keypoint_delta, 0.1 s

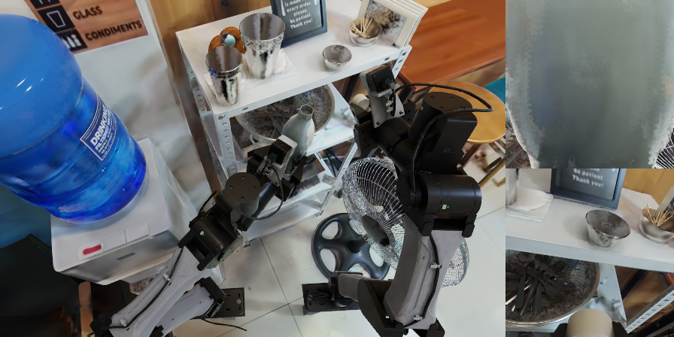R 202 426 385, -24 29 93, 91 -27 32, 30. L 68 517 332, 59 7 80, 80 9 -60, 61. Camera 458, -2 87 50, 100 2 0

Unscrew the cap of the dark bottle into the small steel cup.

R494483520536464521484485498 L493468492457503534518512482
